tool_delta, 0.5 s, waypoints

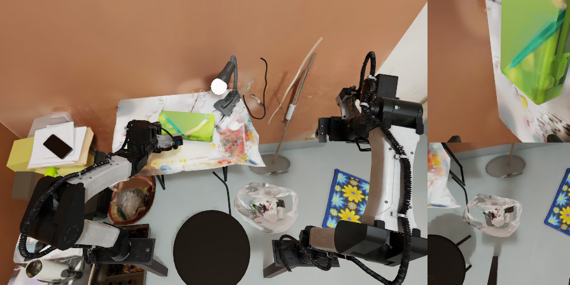R 351 543 405, 2 88 47, 100 1 -5, 94. L -228 696 546, 9 47 88, -4 88 -47, 59. Camera 855, -1 82 57, 100 2 0

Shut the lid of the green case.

done
